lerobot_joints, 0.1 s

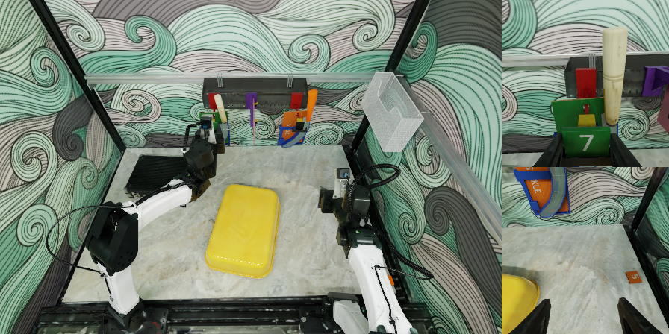R joints -6 55 40 -10 -5 -3, 340 -325 231, 90 0 -43, 0 -100 0, 62. L joints -33 108 83 31 -34 6, 527 78 340, 100 2 7, 2 -100 -5, 42. Camera -126 -55 908, 64 0 -77, -1 -100 0
{"right_j1.pos": -5.9, "right_j2.pos": 55.1, "right_j3.pos": 39.8, "right_j4.pos": -10.2, "right_j5.pos": -4.9, "right_j6.pos": -3.3, "right_grip.pos": 68, "left_j1.pos": -32.7, "left_j2.pos": 107.9, "left_j3.pos": 83.3, "left_j4.pos": 30.7, "left_j5.pos": -34.0, "left_j6.pos": 5.6, "left_grip.pos": 46}

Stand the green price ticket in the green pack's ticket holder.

{"right_j1.pos": -4.9, "right_j2.pos": 64.7, "right_j3.pos": 45.1, "right_j4.pos": -13.8, "right_j5.pos": 3.4, "right_j6.pos": 9.2, "right_grip.pos": 69, "left_j1.pos": -32.7, "left_j2.pos": 107.9, "left_j3.pos": 83.3, "left_j4.pos": 30.7, "left_j5.pos": -34.0, "left_j6.pos": 5.6, "left_grip.pos": 69}
